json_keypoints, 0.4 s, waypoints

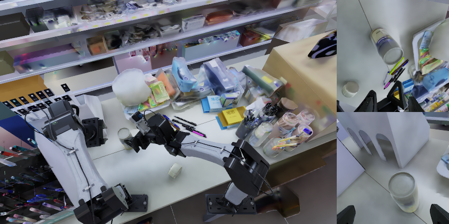R 247 190 186, 31 85 -42, 86 -44 -26, 91. L 215 286 255, 43 -22 -88, 90 12 41, 43. Camera -127 13 908, 56 3 -83, 1 -100 -3
{"right": {"points": [209.7, 87.5, 236.4, 199.2, 214.4, 200.7, 294.9, 165.4, 171.9]}, "left": {"points": [164.3, 313.2, 360.4, 243.9, 289.9, 268.1, 186.9, 282.5, 242.3]}}

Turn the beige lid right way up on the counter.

{"right": {"points": [214.4, 131.2, 214.8, 222.0, 252.9, 163.4, 317.9, 195.5, 162.9]}, "left": {"points": [209.4, 336.4, 305.3, 246.9, 346.1, 187.7, 197.8, 309.6, 184.9]}}
